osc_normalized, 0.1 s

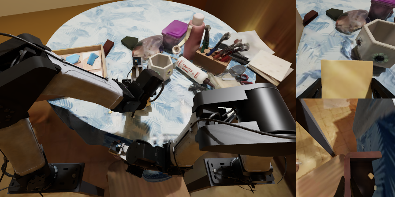R 67 78 -48, 24 67 -71, 94 -33 0, 10. L 340 14 79, 87 -4 -49, -1 -100 6, 80. Camera -84 8 558, 57 -4 -82, -4 -100 2

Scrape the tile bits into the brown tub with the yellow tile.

[0.000, 0.000, 0.000, 0.000, 0.000, 0.000, 1.00, -0.058, 0.006, -0.021, 0.013, 0.042, -0.048, 0.18]
